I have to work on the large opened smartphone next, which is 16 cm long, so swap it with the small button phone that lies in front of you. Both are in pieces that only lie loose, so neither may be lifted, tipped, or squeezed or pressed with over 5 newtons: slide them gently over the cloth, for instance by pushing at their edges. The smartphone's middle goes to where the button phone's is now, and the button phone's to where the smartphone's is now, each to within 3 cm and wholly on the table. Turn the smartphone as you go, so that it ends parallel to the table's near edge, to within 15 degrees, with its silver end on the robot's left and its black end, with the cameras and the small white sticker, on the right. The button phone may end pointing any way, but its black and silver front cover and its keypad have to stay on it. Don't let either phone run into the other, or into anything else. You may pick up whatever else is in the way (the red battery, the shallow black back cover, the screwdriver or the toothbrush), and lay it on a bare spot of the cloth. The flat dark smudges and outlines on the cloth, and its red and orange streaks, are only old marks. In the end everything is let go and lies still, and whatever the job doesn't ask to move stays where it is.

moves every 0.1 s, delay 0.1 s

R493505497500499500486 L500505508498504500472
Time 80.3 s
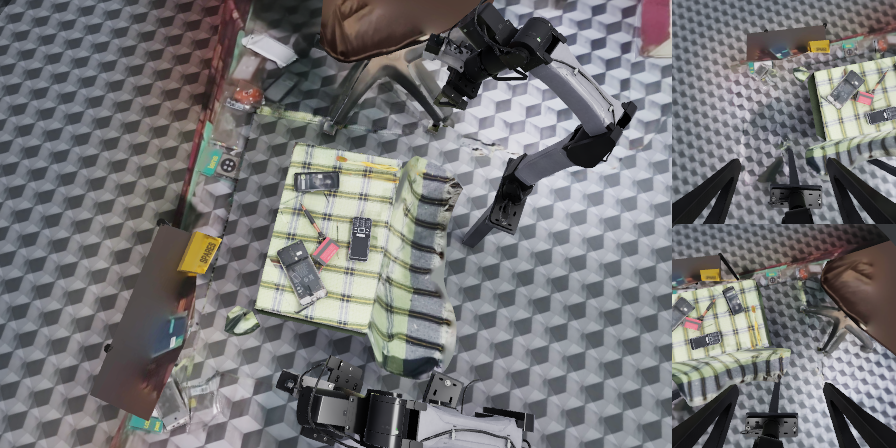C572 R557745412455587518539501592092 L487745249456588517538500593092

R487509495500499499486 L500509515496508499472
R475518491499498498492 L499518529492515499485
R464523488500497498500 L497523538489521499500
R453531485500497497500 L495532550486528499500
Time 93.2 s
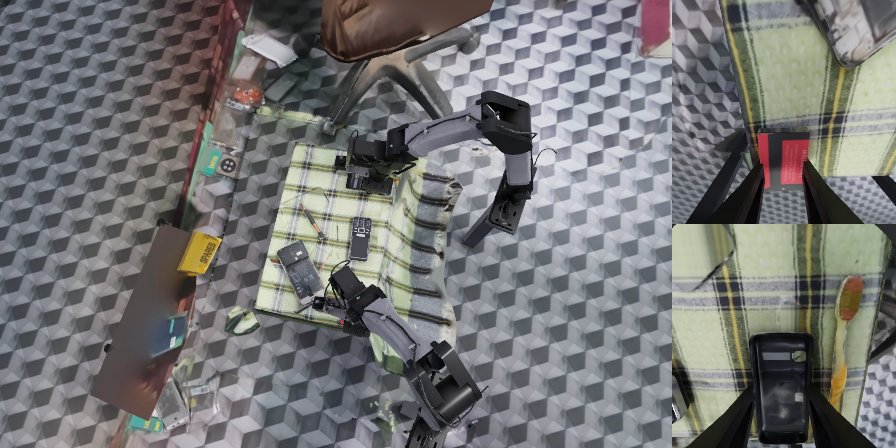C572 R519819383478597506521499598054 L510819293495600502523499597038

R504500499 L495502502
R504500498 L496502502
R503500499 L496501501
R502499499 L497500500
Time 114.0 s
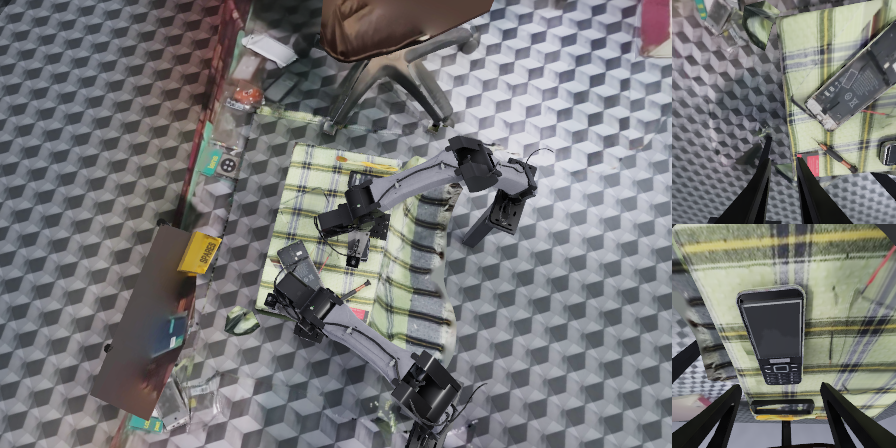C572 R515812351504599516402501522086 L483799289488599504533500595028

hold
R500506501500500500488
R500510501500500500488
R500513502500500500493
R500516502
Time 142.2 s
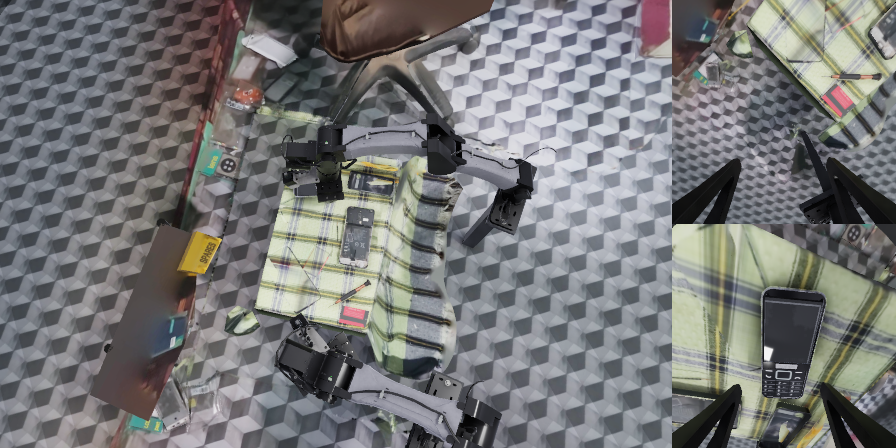C572 R492814379497600501487498599086 L488784266488597520585499553092

R500492499 L511493500
R500493498 L510492500
R500495498 L510492500
R500496499 L508493500
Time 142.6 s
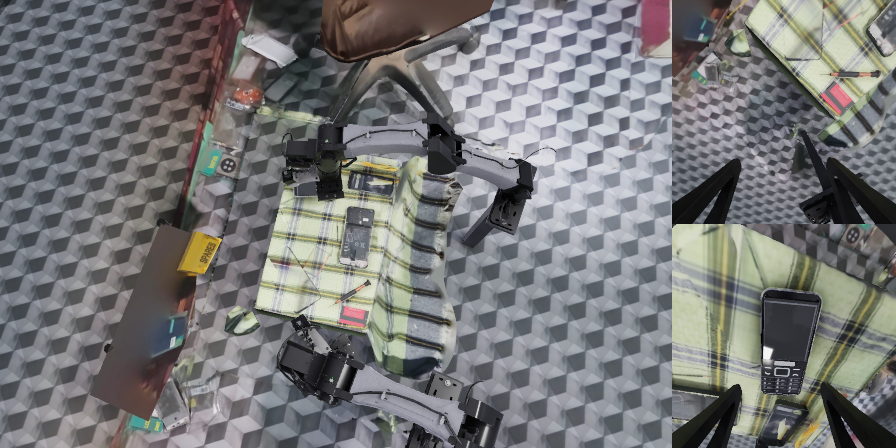C572 R492813379496600501487499599086 L490784266488597520585499553092

R500498499 L505496500
L503500501
hold
hold
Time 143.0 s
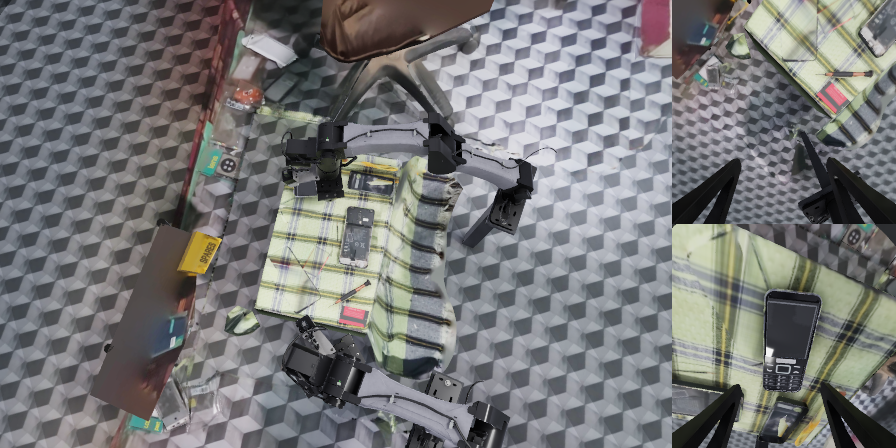C572 R492812379496600500486499599086 L491782266487597522585499552092

hold
hold
R497509503501503501488
R494515505501505502488
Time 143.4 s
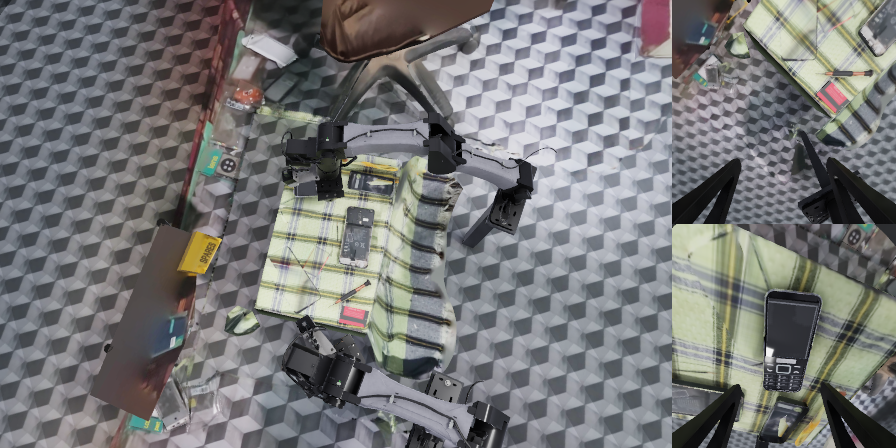C572 R492812379496600500486500599086 L491782266488597522585499552092

R493518506501506502493
R495521505501505502500
R496521504501504501500
R498521502501503500500
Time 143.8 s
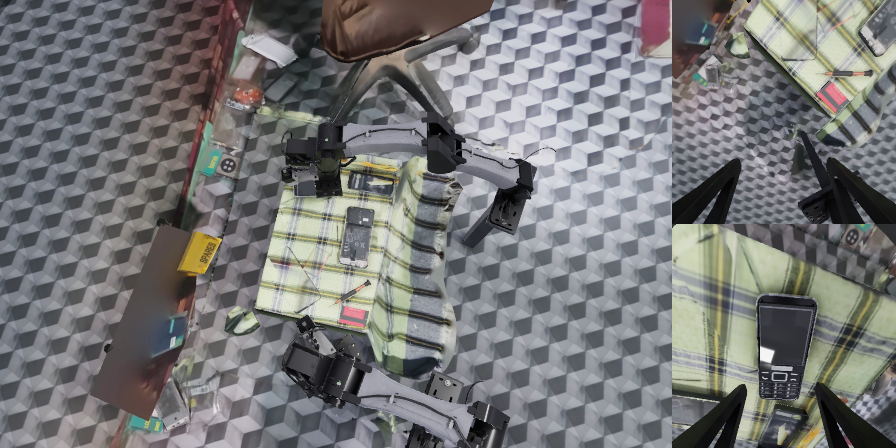C572 R491814380495600500489499599075 L491782266488597522585499552092

R496516502501503501500
R501513500501501499500
R506509498500498497500
R506508498500498497500
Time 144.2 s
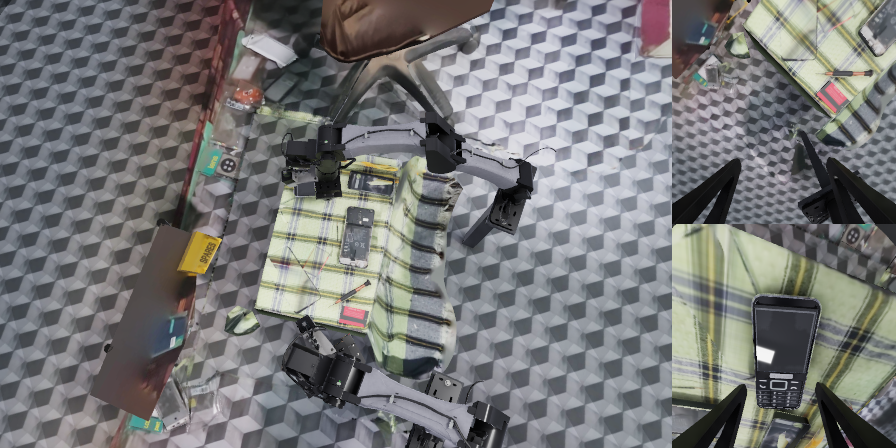C572 R491817380495600500489499599075 L491782266488597522585499552092

R506508498500499497500
R506508498500499497500
R506508498500500497500
R506508498500500497500
R506508498500500497500
R506508498500500497500
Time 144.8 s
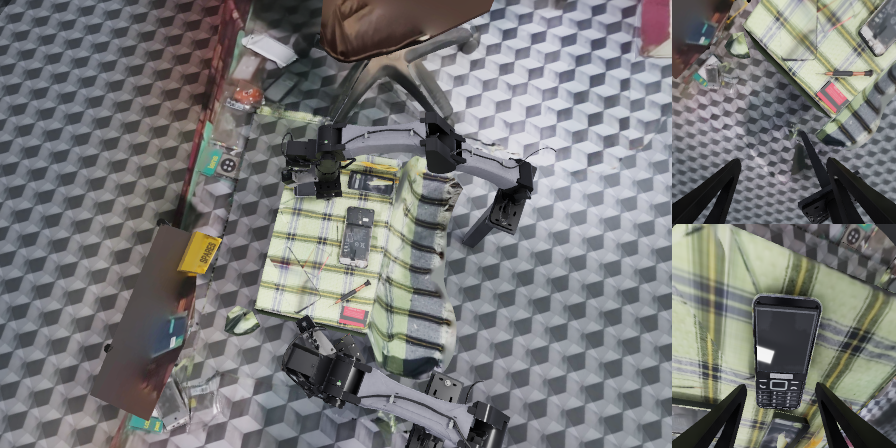C572 R491817380495600500488499599075 L491782266488597522585499552092

R504506499
R502504500
R501503500
R501503500
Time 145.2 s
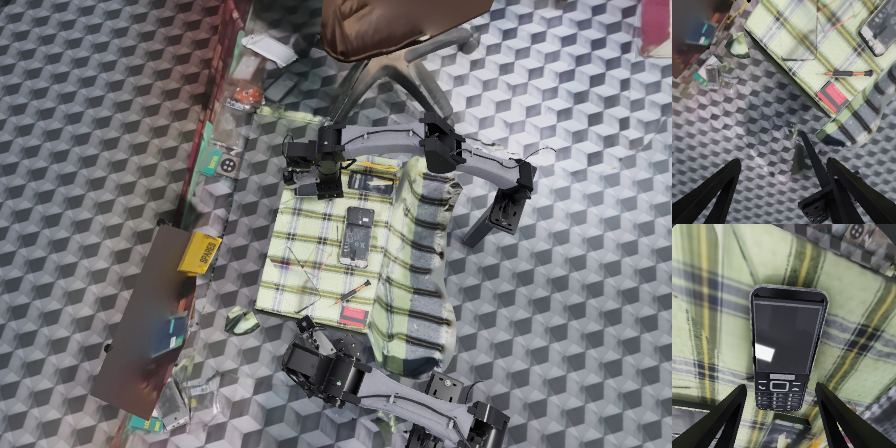C572 R492818380497600500488500599075 L491782266488597522585499552092

R501503500
R500502500
hold
hold
hold
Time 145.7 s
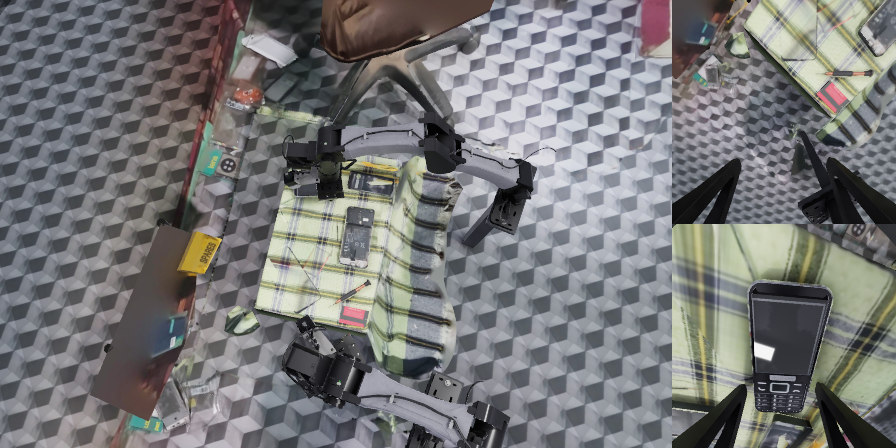C572 R492819380498600500488500599075 L491782266488597522585499552092

hold
R499498500
R499498501
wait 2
R499498498499495501488
R499499495498490501488
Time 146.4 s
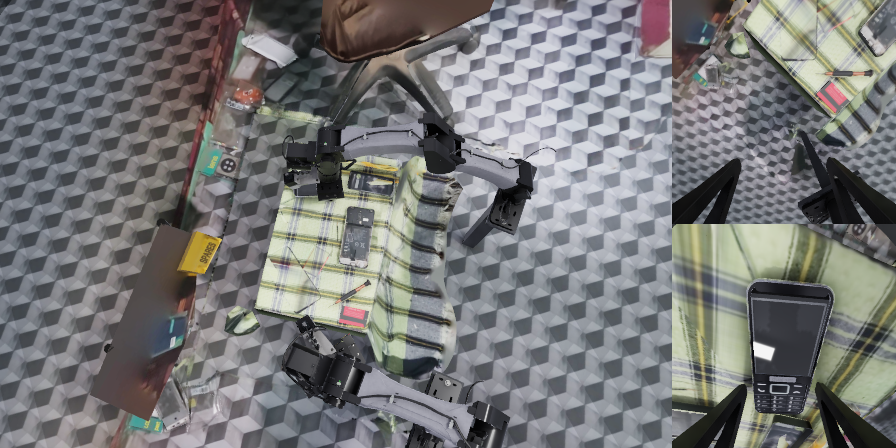C572 R493819380498600500488500599072 L491782266488597522585499552092

R499499493496486501493
R499499492495483501500
R500499489496484501500
R500499486496485501500
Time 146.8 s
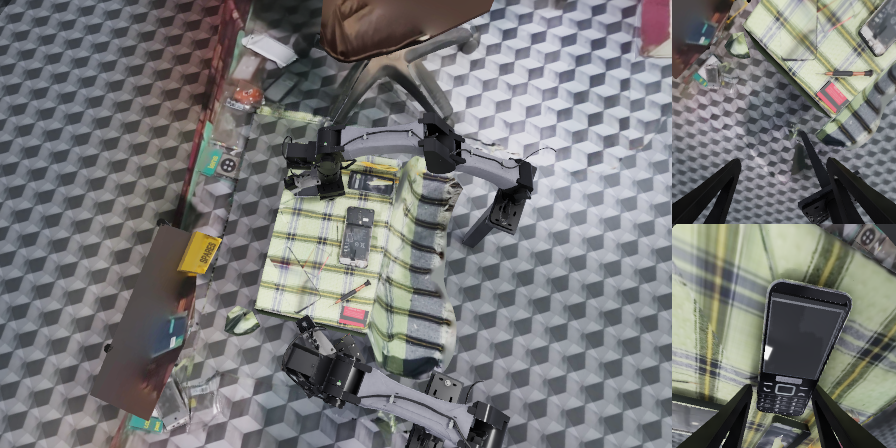C572 R492819379498600497478502597063 L491782266488597522585499552092

R500499479497494501500
R499499472497502500500
R499499465498506500500
R498499462498509501500
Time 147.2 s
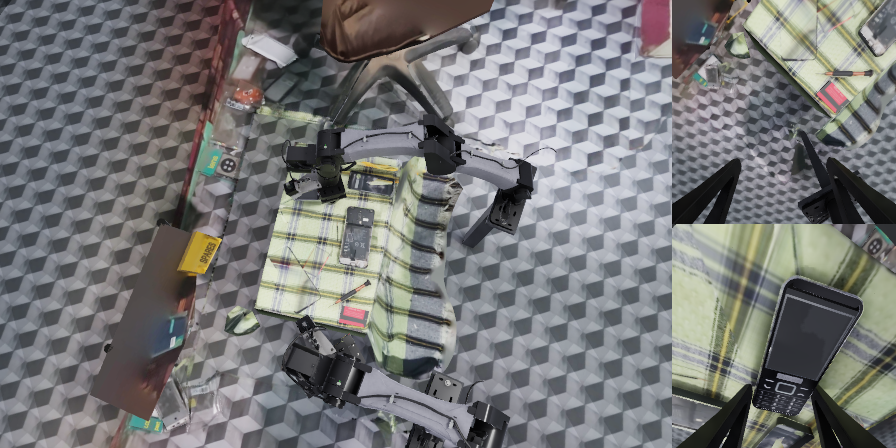C572 R492819375498600495473504596063 L491782266488597522585499552092

R497499465499511502500
R495499469500512503500
R493499473501512504500
R491499474502512505500
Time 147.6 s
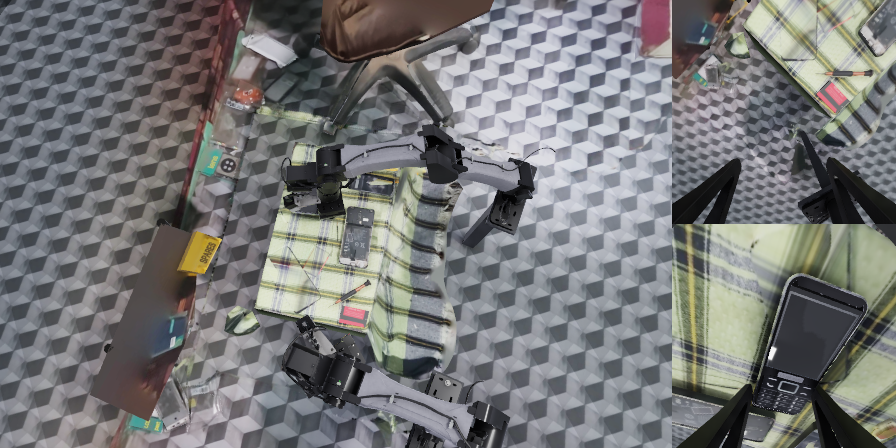C572 R493819365498600495481504598063 L491782266488597522585499552092

R489499474502511506500
R487499473503511508500
R485498472503510509500
R484498472503509510500
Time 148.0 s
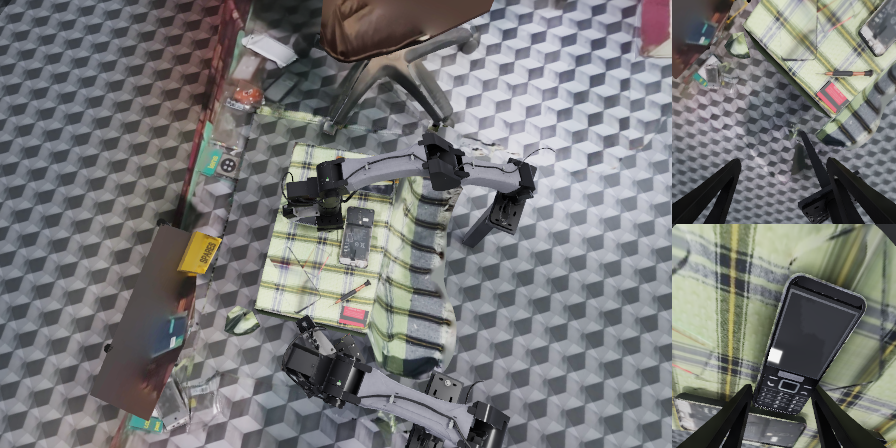C572 R492819357496600495489504599063 L491782266488597522585499552092

R484498472502507510500
R483498473502506511500
R483498473502503511500
R483498472502501512500
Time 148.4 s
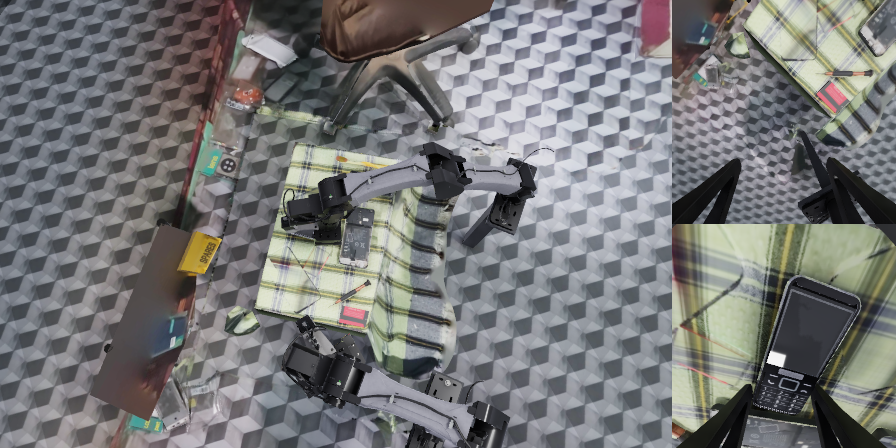C572 R490819346490599496495503600063 L491782266488597522585499552092

R484499471501497512500
R484499470501493512500
R486498468500490511500
R486496465499488511500
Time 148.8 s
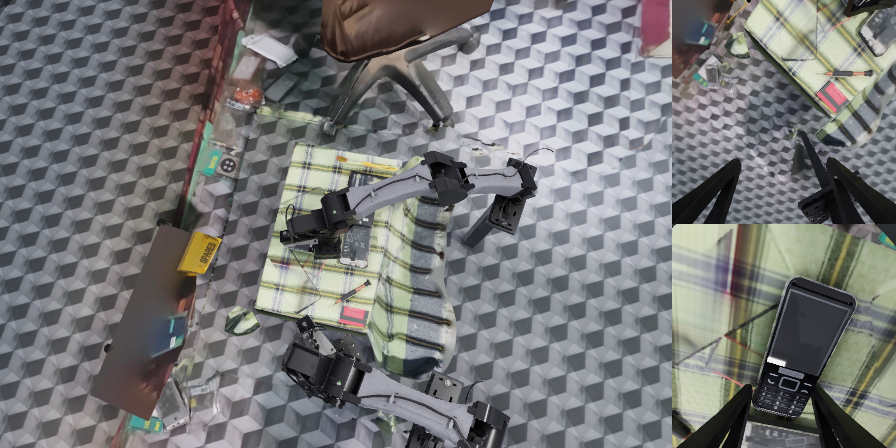C572 R488819338484599496492503600063 L491782266488597522585499552092

R488497463497485511500
R489497464496484510500
R489498470496486509500
R492499473497486508500
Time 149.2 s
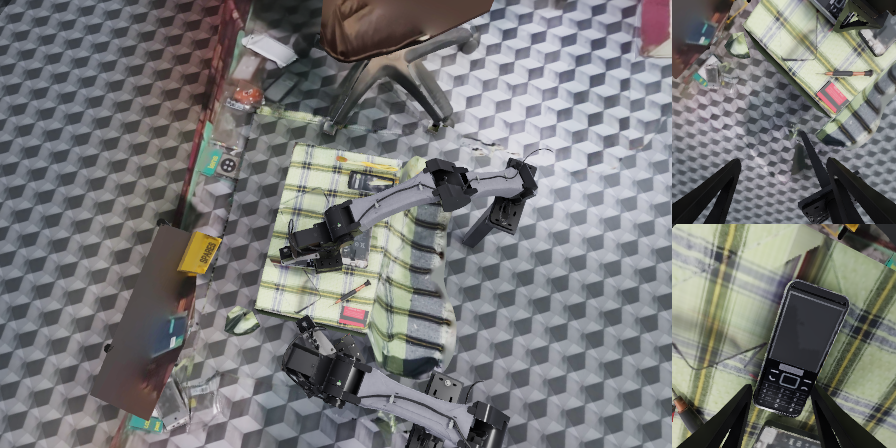C572 R487819329479597492480504598063 L491782266488597522585499552092

R493499475497486508500
R494500475497486507500
R495499477497487506500
R495498481497490506500
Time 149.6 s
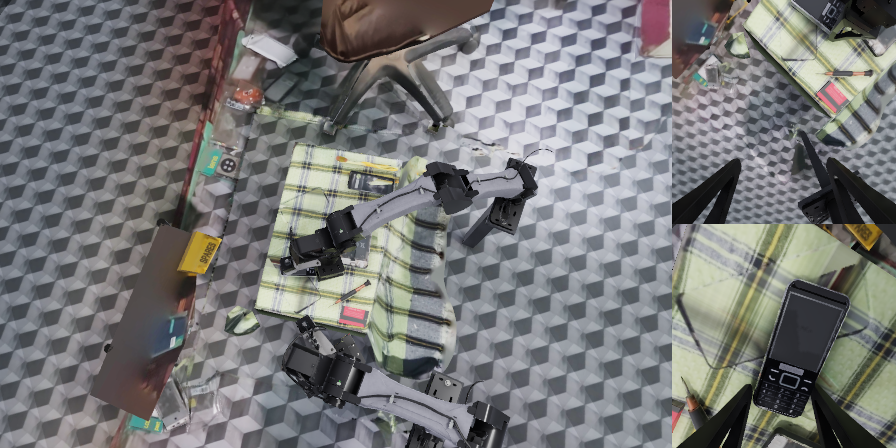C572 R487819324476596488468504595063 L491782266488597522585499552092

R493498488499495506500
R492499494500498505500
R492498498501500505500
R491498501502502505500
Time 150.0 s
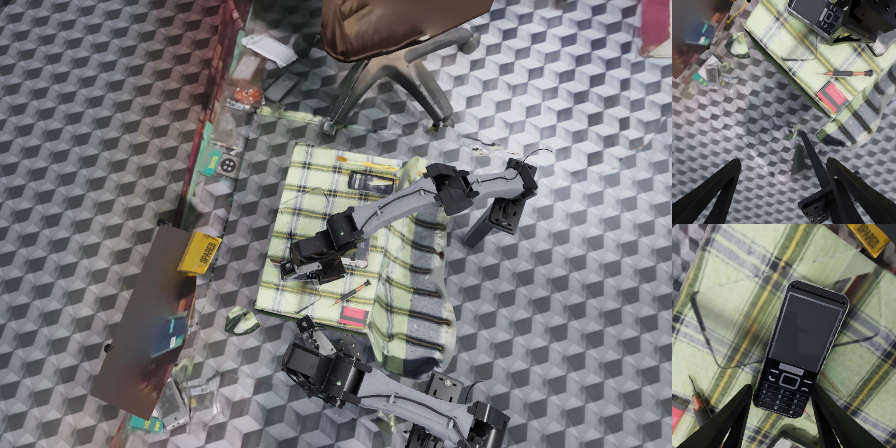C572 R487819322476596486465504593063 L491782266488597522585499552092

R491498501502502505500
R491498501502502505500
R491498500502501505500
R491498500502501505500
R491498500502501505500
R491498500502501505500
R492498499501501504500
R494498498501501504500
R496499498
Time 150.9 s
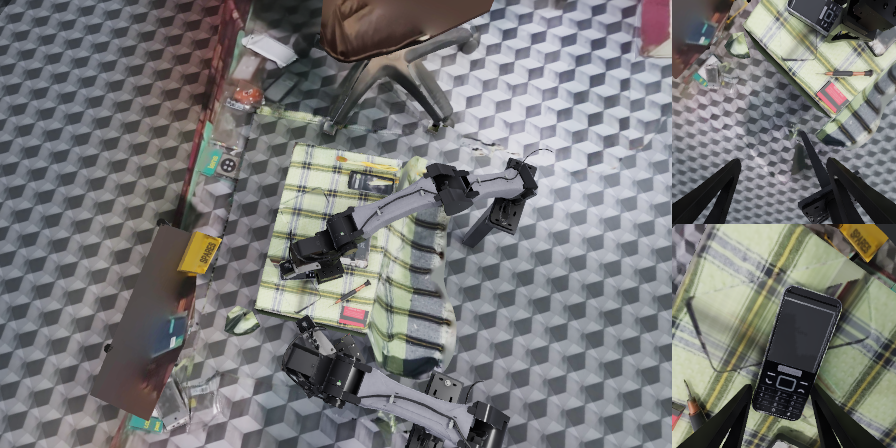C572 R485819323473596488466502594063 L491782266488597522585499552092

R498500498
hold
hold
R502501501
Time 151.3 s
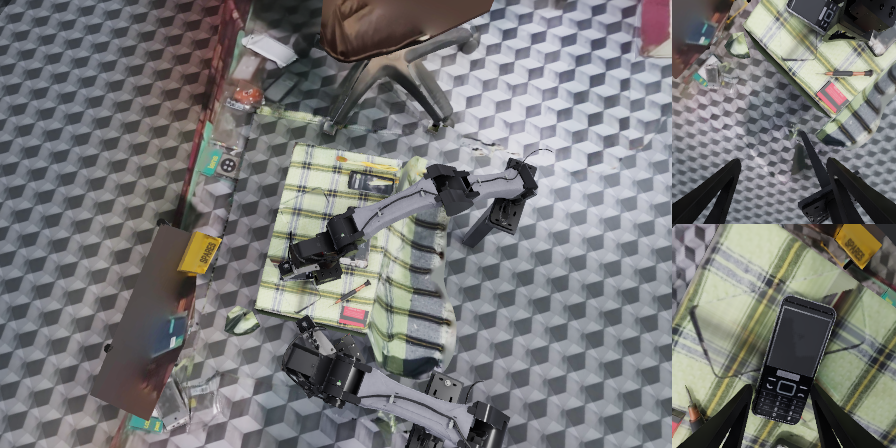C572 R484818322471595489466500594063 L491782266488597522585499552092

R502500501
hold
hold
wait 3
R501499500499500499529
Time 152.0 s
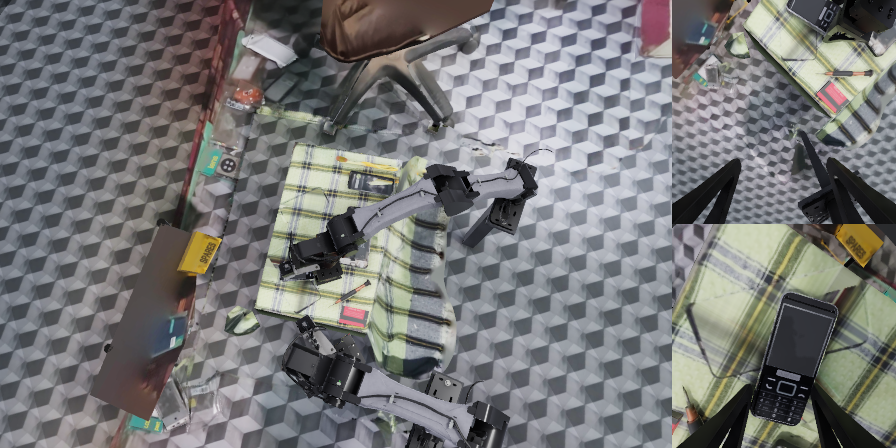C572 R484819322471595489466500594063 L491782266488597522585499552092

R501499500499500499529
R501499500500500499516
hold
hold
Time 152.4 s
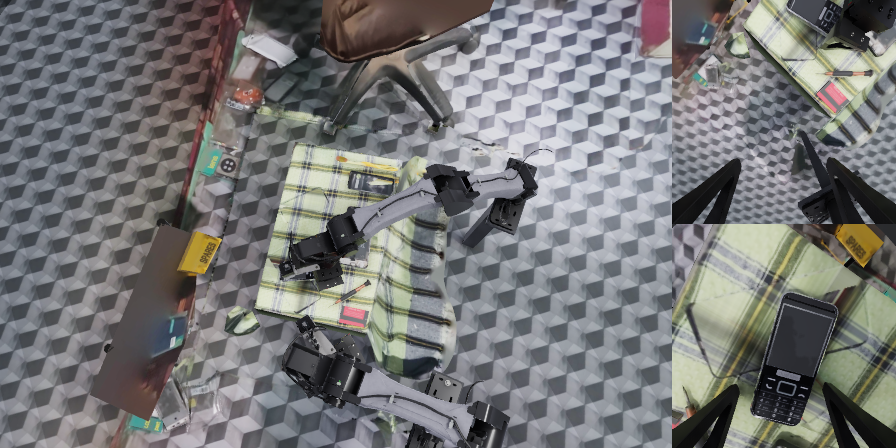C572 R484819322471595489466500594091 L491782266488597522585499552092

hold
R500490499
R499482499
R498471499
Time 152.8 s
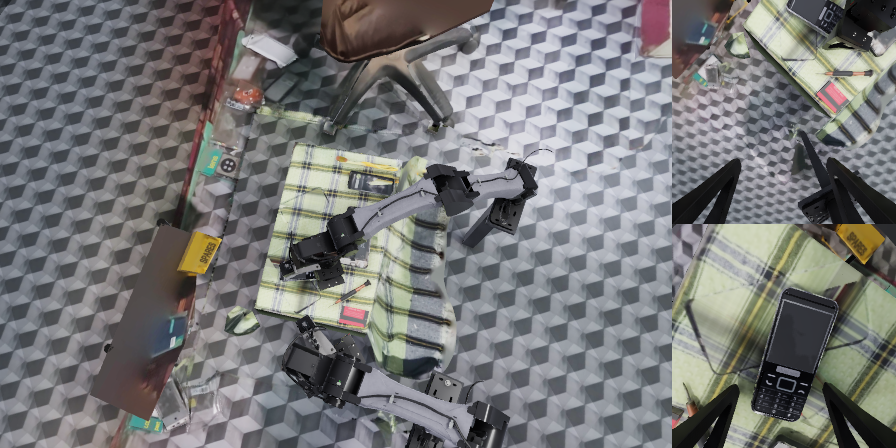C572 R485819323472596490466500594091 L491782266488597522585499552092

R500465500
R504462503500501501500
R510463506500502500500
R527466521501508498500
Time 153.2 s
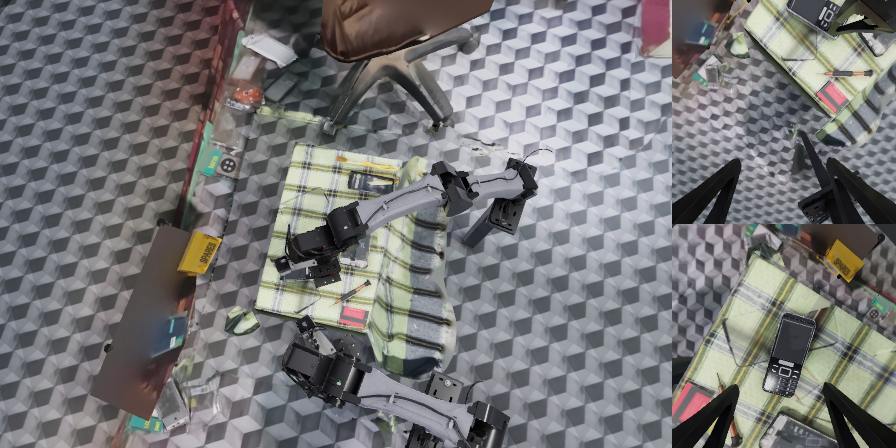C572 R482807322468594488466501594091 L491782266488597522585499552092

R537455533501514499500
R545444545501520503500
R540437549501524510500
R538443555501527512500
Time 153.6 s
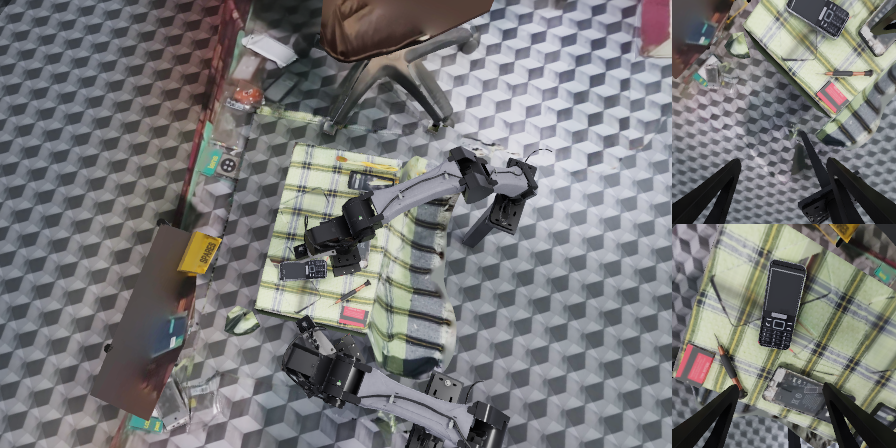C572 R499800330477597494477501597091 L491782266488597522585499552092

R537451556501529512500
R538457555501529512500
R540460555501529512500
R537462551501526513500
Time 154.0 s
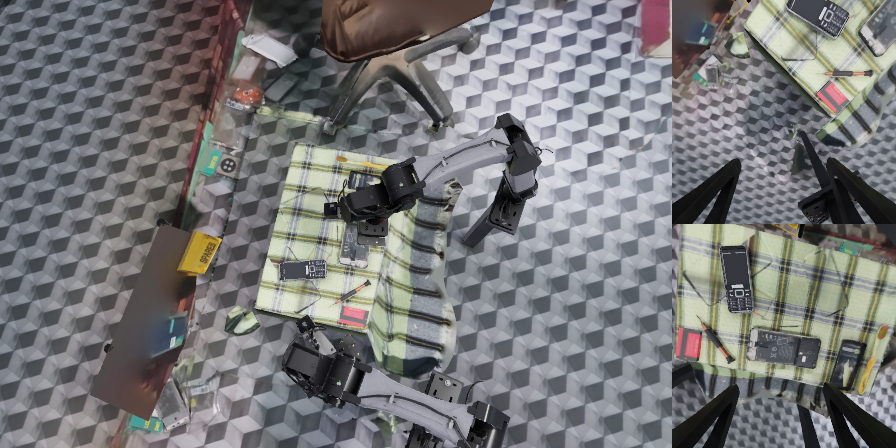C572 R515788346472596502503498600091 L491782266488597522585499552092

R533464547502524513500
R525471539502520511500
R521478533502516509500
R514487523502511506500
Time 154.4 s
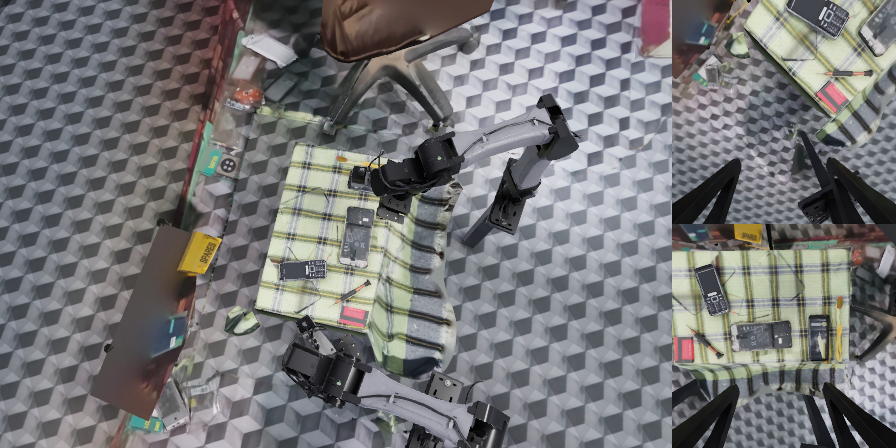C572 R525778357464593509524500597091 L491782266488597522585499552092

R509492516503507503500
R505494511503504503500
R504495510503503502500
R504495509503502502500
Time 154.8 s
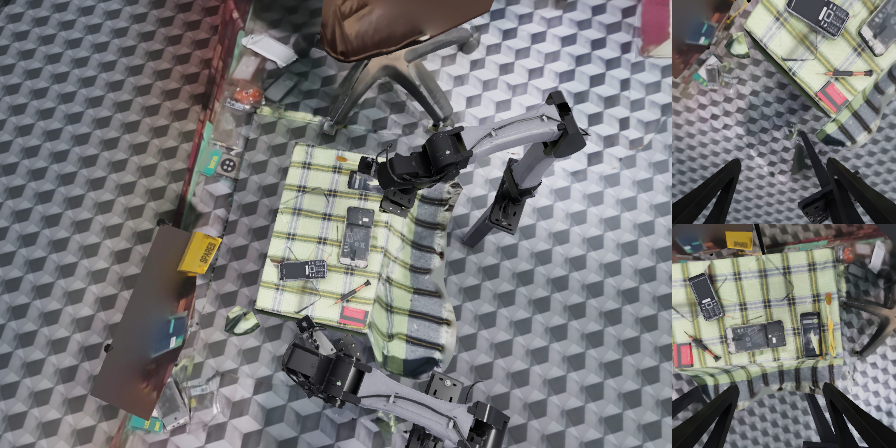C572 R527777360463592511530501595091 L491782266488597522585499552092

R504495509503502502500
R504495508502502502500
R503495506
R501497504
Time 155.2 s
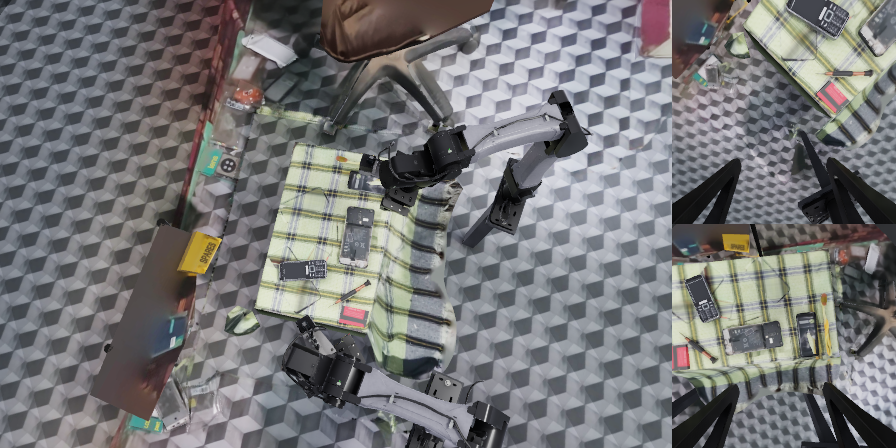C572 R528776362462592513531499595091 L491782266488597522585499552092

hold
hold
hold
hold
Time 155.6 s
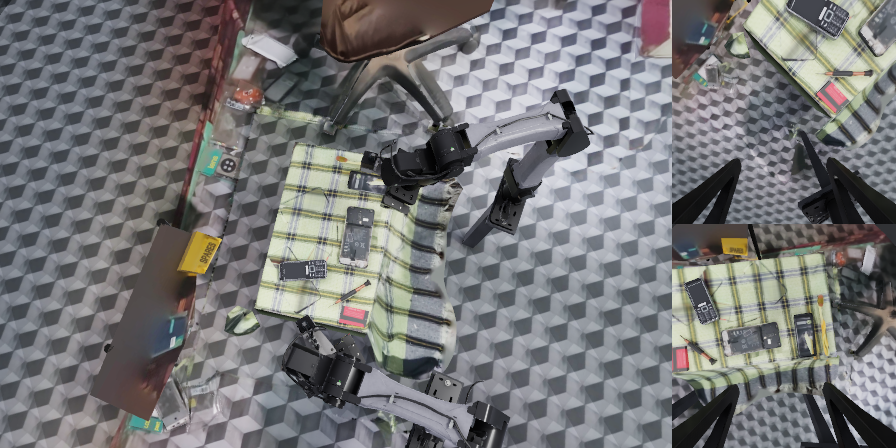C572 R528775363462591514532499595091 L491782266488597522585499552092

hold
hold
hold
hold
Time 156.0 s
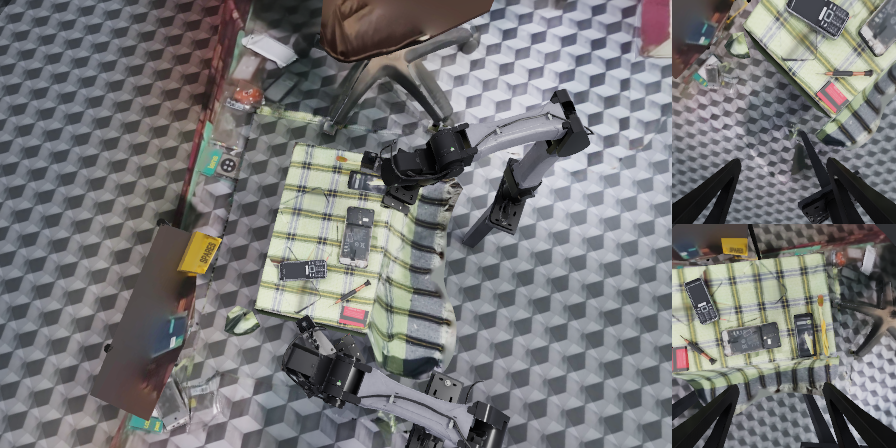C572 R528775363462591514532499595091 L491782266488597522585499552092

hold
hold
hold
hold
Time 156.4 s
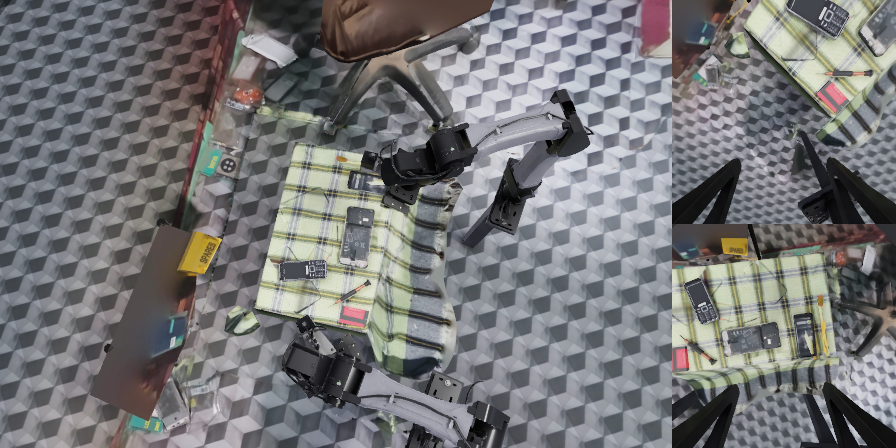C572 R528775363462591514532499595091 L491782266488597522585499552092

hold
hold
hold
hold
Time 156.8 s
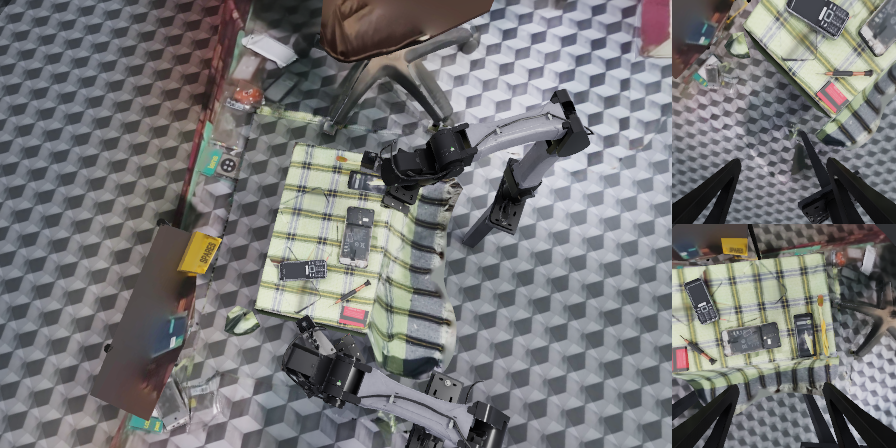C572 R528775363462591514532499595091 L491782266488597522585499552092

done
